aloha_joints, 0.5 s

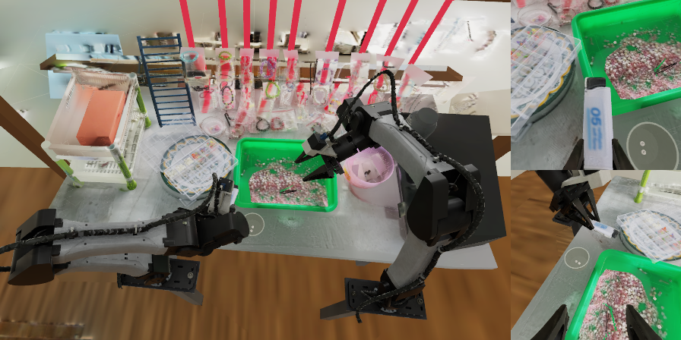R joints 22 108 91 -76 -58 -93, 267 -51 191, -34 78 -52, 92 40 -1, 54. L joints -72 55 30 -35 -41 -49, 174 141 109, 74 -14 -65, -19 -98 0, 25. Camera -125 49 871, 48 3 -87, 10 -99 2
[-1.252, 0.968, 0.521, -0.608, -0.722, -0.859, 0.27, 0.376, 1.883, 1.582, -1.327, -1.020, -1.630, 0.57]

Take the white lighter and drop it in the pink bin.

[-0.966, 0.871, 0.474, -0.242, -0.216, -0.188, 0.21, 0.376, 1.883, 1.582, -1.327, -1.020, -1.630, 0.58]
